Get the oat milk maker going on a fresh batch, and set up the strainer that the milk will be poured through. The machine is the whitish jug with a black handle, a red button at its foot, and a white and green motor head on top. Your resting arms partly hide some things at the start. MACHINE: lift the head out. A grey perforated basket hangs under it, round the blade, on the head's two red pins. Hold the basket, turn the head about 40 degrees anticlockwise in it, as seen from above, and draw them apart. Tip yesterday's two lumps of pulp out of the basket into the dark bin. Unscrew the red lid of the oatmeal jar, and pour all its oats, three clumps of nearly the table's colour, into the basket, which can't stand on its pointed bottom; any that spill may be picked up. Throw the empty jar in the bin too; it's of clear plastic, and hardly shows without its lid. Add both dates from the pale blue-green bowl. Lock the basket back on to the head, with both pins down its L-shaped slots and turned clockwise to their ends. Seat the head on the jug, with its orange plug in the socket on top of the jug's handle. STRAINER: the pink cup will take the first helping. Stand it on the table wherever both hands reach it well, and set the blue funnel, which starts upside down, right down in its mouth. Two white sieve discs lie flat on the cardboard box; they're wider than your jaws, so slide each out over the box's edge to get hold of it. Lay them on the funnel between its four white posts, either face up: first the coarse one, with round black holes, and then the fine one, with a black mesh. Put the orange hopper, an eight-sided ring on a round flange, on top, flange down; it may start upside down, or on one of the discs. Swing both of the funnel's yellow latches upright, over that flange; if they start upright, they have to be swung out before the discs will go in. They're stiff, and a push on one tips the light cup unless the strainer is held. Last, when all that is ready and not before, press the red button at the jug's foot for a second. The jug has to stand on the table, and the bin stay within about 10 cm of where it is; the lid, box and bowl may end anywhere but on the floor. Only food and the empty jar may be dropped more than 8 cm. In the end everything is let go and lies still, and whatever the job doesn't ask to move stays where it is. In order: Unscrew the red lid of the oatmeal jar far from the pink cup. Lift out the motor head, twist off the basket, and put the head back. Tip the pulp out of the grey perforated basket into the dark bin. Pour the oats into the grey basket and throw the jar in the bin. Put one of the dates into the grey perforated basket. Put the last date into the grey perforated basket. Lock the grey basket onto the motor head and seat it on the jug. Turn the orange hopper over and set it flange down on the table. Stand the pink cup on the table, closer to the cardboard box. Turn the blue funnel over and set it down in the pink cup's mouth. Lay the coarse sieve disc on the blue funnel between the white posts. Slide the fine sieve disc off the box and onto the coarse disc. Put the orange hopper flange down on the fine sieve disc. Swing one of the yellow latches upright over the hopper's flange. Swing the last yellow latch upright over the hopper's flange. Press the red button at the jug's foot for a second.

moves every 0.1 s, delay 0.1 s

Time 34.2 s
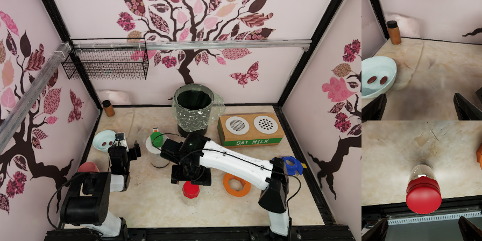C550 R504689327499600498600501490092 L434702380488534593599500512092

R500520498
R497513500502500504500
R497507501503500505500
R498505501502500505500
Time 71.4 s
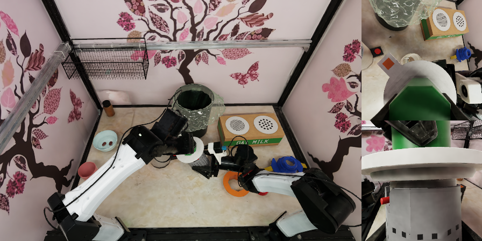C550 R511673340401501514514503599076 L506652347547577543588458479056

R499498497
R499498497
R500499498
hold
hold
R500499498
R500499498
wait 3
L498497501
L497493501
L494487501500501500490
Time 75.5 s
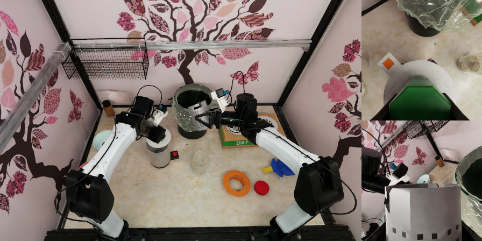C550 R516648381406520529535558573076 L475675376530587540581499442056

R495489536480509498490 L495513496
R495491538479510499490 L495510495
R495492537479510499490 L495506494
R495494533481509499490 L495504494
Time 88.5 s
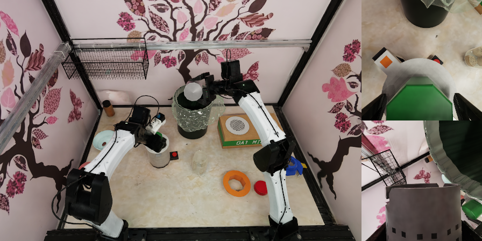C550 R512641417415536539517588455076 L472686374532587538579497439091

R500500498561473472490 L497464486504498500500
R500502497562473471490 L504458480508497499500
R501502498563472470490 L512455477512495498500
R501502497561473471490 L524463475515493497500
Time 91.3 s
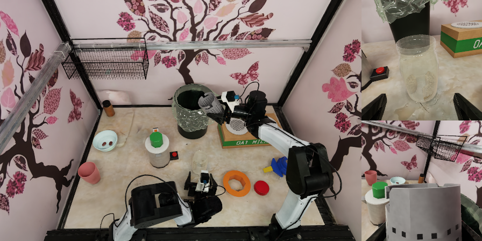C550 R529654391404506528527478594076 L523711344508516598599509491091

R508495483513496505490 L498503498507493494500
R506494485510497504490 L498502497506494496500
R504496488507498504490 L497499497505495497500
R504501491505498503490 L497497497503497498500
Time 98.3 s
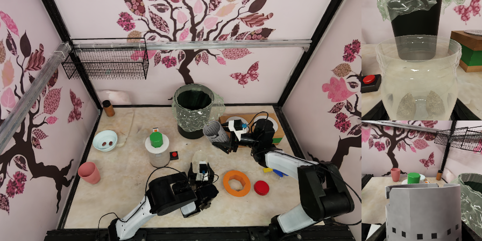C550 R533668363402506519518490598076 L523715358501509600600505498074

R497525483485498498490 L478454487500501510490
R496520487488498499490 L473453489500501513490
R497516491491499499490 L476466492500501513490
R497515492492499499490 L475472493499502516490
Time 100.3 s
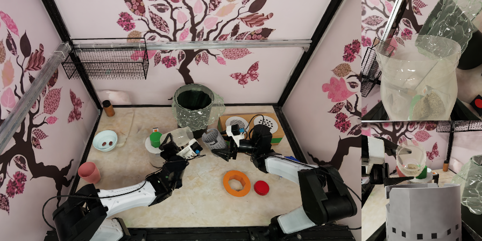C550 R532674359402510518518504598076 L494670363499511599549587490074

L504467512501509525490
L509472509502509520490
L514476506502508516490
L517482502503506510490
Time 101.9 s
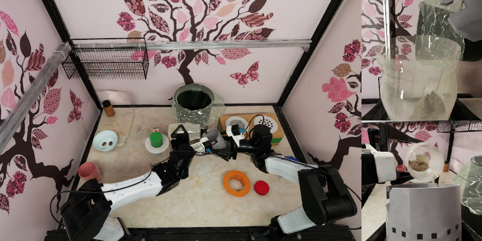C550 R532674359402510517518504598076 L502666368503515599511598484074

L508481499504503493490
L508481499504503493490
L507484498504503494490
L503490499503502496490
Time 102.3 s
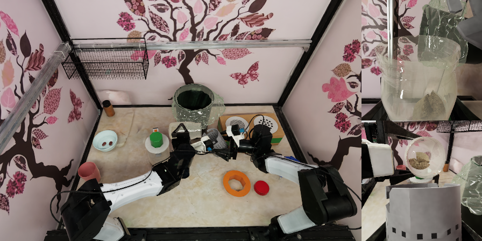C550 R532674359402510517518504598076 L503664368504513599514598486074

L500494500502501497490
L499497499
L499499499
hold
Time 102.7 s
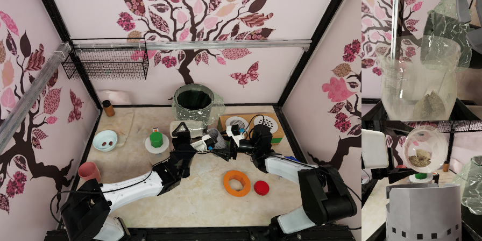C550 R532674359402510517518504598076 L504662368506511599517598488074

L498500499
L498501499
L498501499
L498501499
L499502500
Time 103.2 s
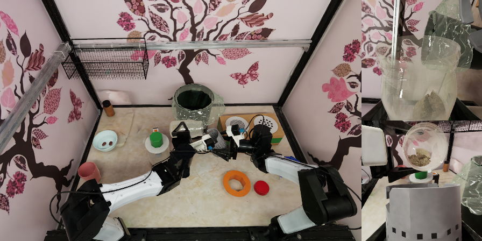C550 R532674359402510517518504598076 L504661367506510599518598489074

L499503500
L500504500
L500504500
L500503500
L500503500
L500502500
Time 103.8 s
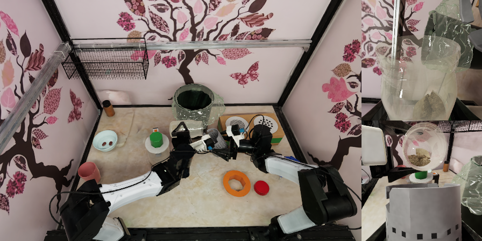C550 R532674359402510517518504598076 L504661367506510599518598489074

L500502500
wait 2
L501499500499499504490
L502497499499499508490
L504492499498498515490
L506484498498497519490
L506478499499496522490
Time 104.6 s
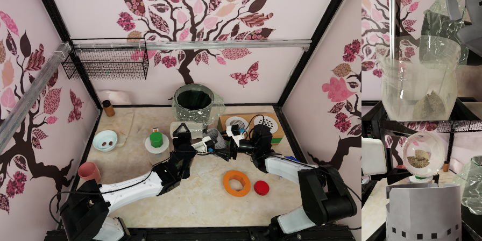C550 R532674359402510517518504598076 L504662367505513599510599486074

L504481499498495525490
L503487500497495528490
L504491500496494529490
L505493501495495530490
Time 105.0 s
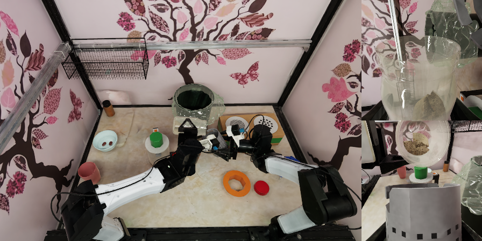C550 R532674359402510517518504598076 L507654366501514599492599486074

L506493501495495530490
L506493501494495530490
L506492500494494529490
L506493500494495529490
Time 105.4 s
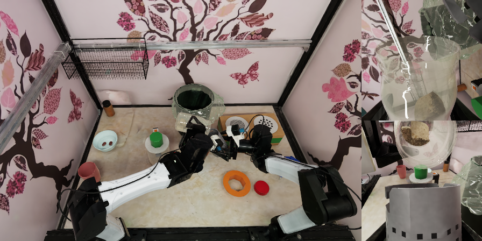C550 R532674359402510517518504598076 L510650366496517598469593482074

L505495500493495530490
L505497501493495530490
L506497501492496530490
L506498501491496530490
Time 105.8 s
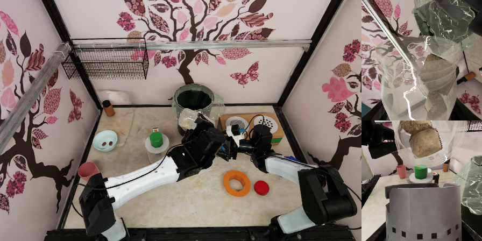C550 R532674359402510517518504598076 L513647366490521597449583477074

L505498501491496530490
L503499500492497528490
L501502499492497527490
L501503499492497525490
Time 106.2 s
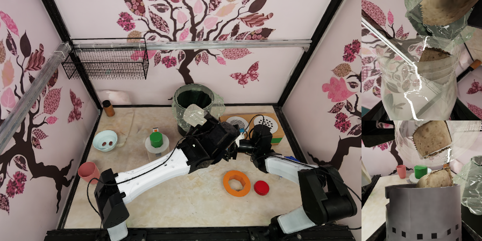C550 R532674359402510517518504598076 L517644366484525596433569471074

L502503500493497523490
L501504500493497521490
L497506499495498518490
L495505499497498514490
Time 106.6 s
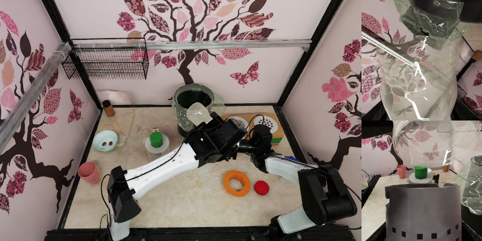C550 R532674359402510517518504598076 L519643367480529594424556467074

L494505498498498511490
L496503499499498509490
L497502500500498507490
L498501500501498506490
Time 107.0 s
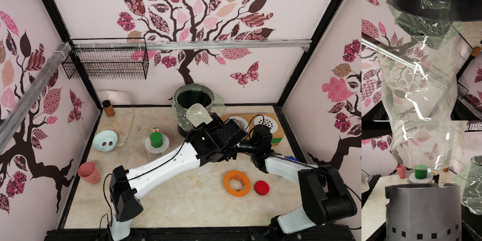C550 R532674359402510517518504598076 L518644366479530593421551465074

L499500500501498505490
L499500501501498504490
L499500501
hold
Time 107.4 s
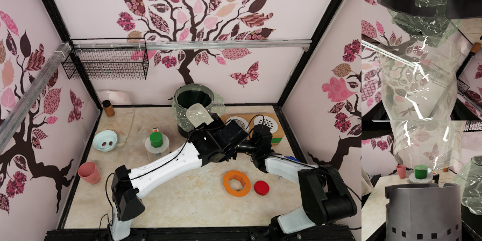C550 R532674359402510517518504598076 L518644366476528593419548465074

hold
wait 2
L498496500
L495493500
L490484499
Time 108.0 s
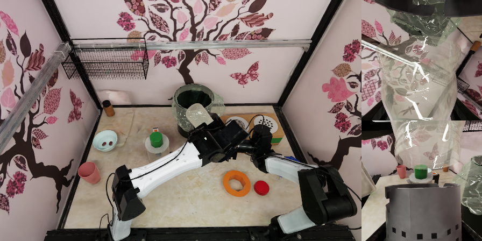C550 R532674359402510517518504598076 L518644366475528593419547464074

L485476499
L484474499
L483475499
L484480499503496483490
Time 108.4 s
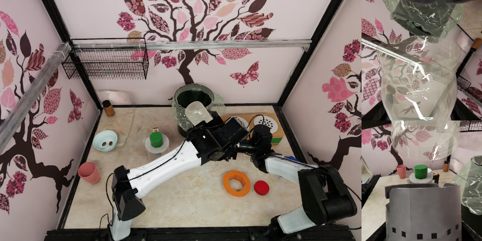C550 R532674359402510517518504598076 L517641366475527593418545464074

L488484498507492468490
L490487498511488451490
L492489498513484439490
L492489498515482431490
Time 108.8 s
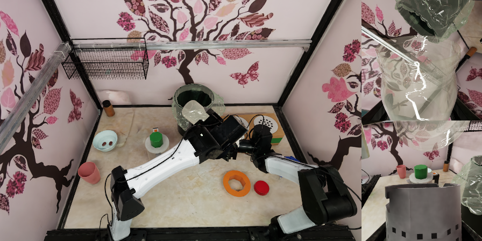C550 R532674359402510517518504598076 L515639366474528592434565462074

L492490499516481427490
R493503494501499501490 L493490499517480426490
R487507488 L493490499517480425490
R477510478501499502490 L493490499515482432490
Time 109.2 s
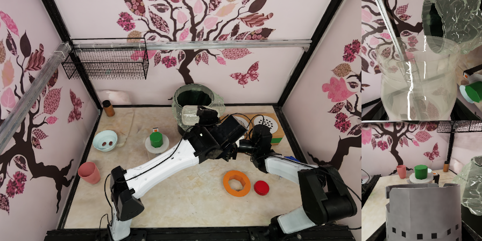C550 R531674358402510517517503599076 L516639366475530592492594467074

R472512473500499503490 L493490499514484439490
R474507477501501504490 L493490499511488451490
R475496480502502505490 L495491507507494463490
R474489482503504506490 L496492515504499472490
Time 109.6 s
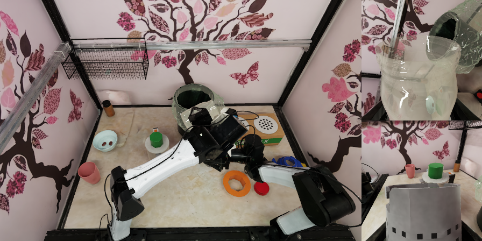C550 R522678348401509511511504599076 L517638367477531592543588481074

R475487483502504506490 L496493518502502478490
R480484485502504505490 L499495528501507479490
R485481490502505505490 L504497535500511478490
R490480494503505505490 L506496536500513480490
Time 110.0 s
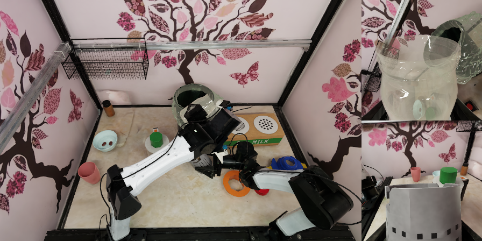C550 R513677341401506509509505599076 L515639373481534592558580483074

R495485497502504504490 L508495539501515479490
R500490501502504503490 L512495539502517478490
R502491502502504503490 L512494535503517480490
R502491502502503503490 L512493536504518479490
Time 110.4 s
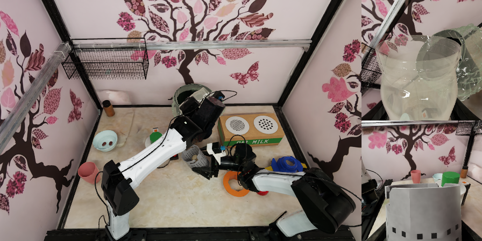C550 R511675340401505511511504599076 L514642386494538592568569476074

R502491501502503503490 L513494538505519479490
R502492500502503503490 L513495534505518480490
R502493500502502502490 L513497537506519480490
R501495499 L515501539506520480490
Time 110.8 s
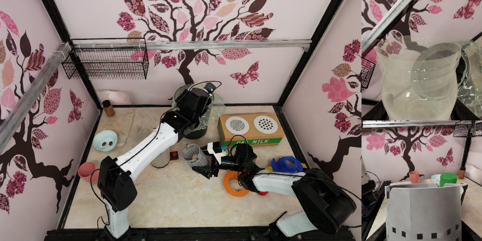C550 R511674340401503513513504599076 L513643398510536593576558470074

R500497500 L516505535505519483490
L515507533505518484490
L515504527505517484490
L514499523505516484490
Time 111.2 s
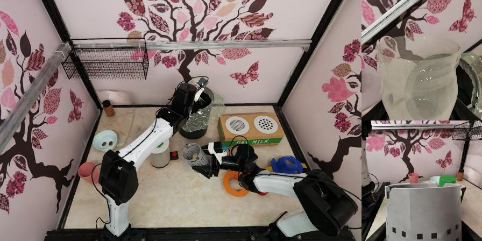C550 R511673340401502513514502599076 L512646409525532592579549462074

L512498520505514486490
L511497515505512488490
L510495512505511490490
L509494510504510490490
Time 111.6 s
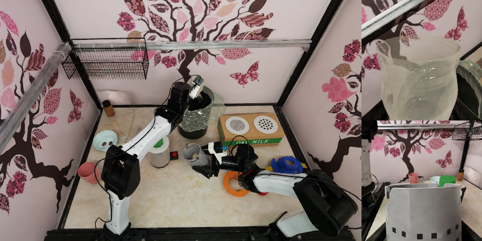C550 R511673340401502513514502599076 L513649415535527589579542456074

L507494510504509491490
L505494510504509491490
L505493510504508492490
L505491509505508492490
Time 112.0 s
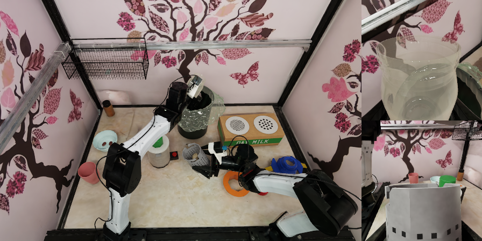C550 R511673340401502513514502599076 L513650418540526588579538452074

L505489506505507493490
L506486503505506494490
L505485501505505494490
L505485501505505495490
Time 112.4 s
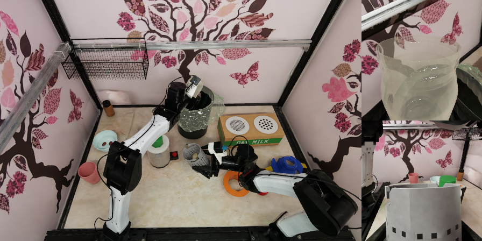C550 R511673340401502513514502599076 L513652420543525587579536451074

L504486501505505495490
L504487501504504495490
L503489501503503496490
L502493501502502497490
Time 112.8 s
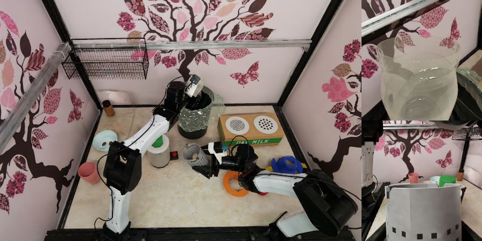C550 R511673340401502513514502599076 L514649420546521586579535449074

L501496501
L500498501
hold
hold
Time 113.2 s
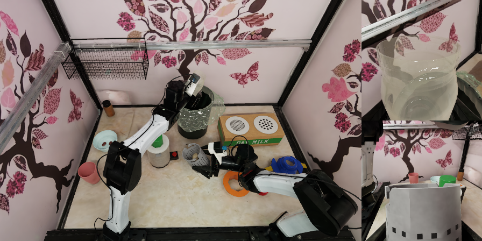C550 R511673340401502513514503599076 L514648420548519586579534449074

hold
L500501500500500501519
L500501500500500501519
L500501500500500501517
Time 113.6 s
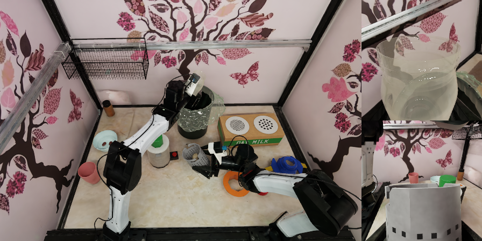C550 R511673340401502513514503599076 L514648420548518586579534449083

hold
L500502500
L500502500
L500502500
